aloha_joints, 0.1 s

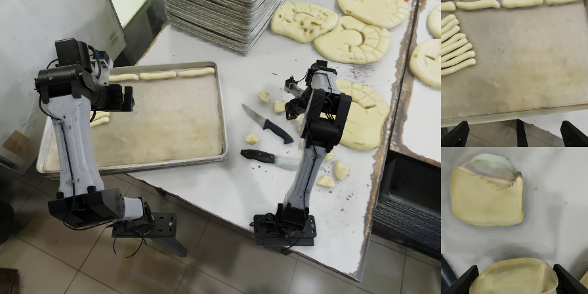R joints -15 128 99 -57 -9 -41, 432 -316 29, 9 13 -99, 46 -89 -7, 76. L joints 13 77 99 -85 6 11, 274 274 316, 47 0 -88, 1 -100 1, 94. Camera -174 -36 925, 46 2 -89, 1 -100 -1
[0.230, 1.346, 1.720, -1.476, 0.113, 0.187, 1.00, -0.255, 2.231, 1.720, -1.003, -0.149, -0.724, 0.80]

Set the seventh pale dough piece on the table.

[0.230, 1.346, 1.720, -1.476, 0.113, 0.187, 1.00, -0.256, 2.249, 1.718, -0.983, -0.177, -0.742, 0.78]
